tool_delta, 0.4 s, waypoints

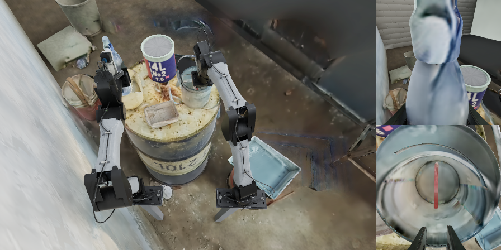R 56 812 649, -11 94 33, 98 4 20, 25. L -279 639 601, -14 10 99, 99 0 14, 61. Camera 1861, 0 88 47, 100 0 0

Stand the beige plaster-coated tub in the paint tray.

R440467461509493453501 L500500500500500500460
